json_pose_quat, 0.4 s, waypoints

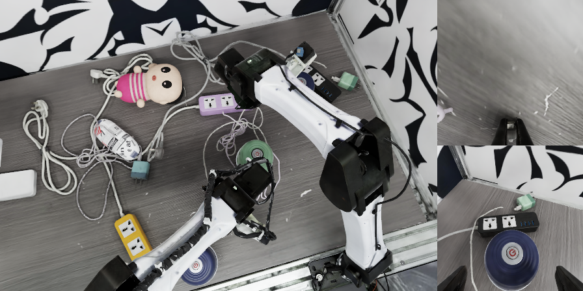R 456 -286 147, 28 -80 -53, -94 -34 2, 88. L 203 -47 13, 0 1 -100, -64 77 0, 10. Camera 147 -4 772, 30 -9 -95, -26 -96 1
{"right": {"position": [0.456, -0.286, 0.147], "rotation": [0.284, 0.720, -0.499, 0.390], "gripper": 0.088}, "left": {"position": [0.203, -0.047, 0.013], "rotation": [0.001, -0.341, 0.940, 0.002], "gripper": 0.010}}

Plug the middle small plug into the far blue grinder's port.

{"right": {"position": [0.456, -0.287, 0.147], "gripper": 0.090}, "left": {"position": [0.205, -0.043, 0.029], "rotation": [0.004, -0.337, 0.941, 0.006], "gripper": 0.026}}
